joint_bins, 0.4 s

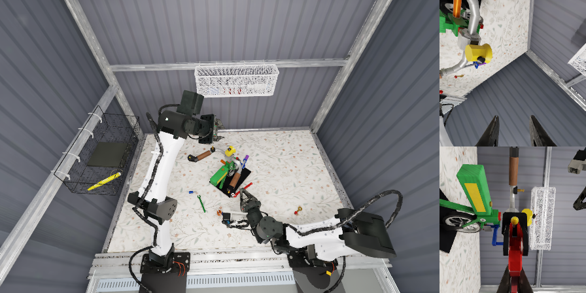R joints 78 81 25 59 59 -94, 210 -20 214, 95 31 3, -4 3 100, 7. L joints -24 111 145 -80 26 -104, 369 56 390, 39 -66 -65, 80 -12 59, 33. Camera -118 74 898, 64 -1 -77, -3 -100 -1

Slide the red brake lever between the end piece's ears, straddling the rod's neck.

133 138 137 129 142 132 0 128 128 128 128 128 128 93
